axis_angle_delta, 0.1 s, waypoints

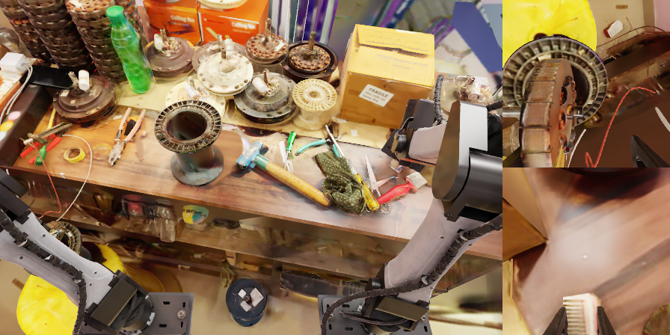R 397 -388 14, 51 -40 -76, -63 -78 -1, 27. L 184 537 -33, 13 21 -97, 50 83 24, 78. Camera -102 11 686, 55 0 -84, 1 -100 1

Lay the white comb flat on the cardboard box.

right position: -1.1 0.8 1.9; rotation: 0.54 0.80 0.27 2.1; gripper: 0.0
left position: -1.7 -3.0 0.1; rotation: -0.87 0.47 0.15 4.5
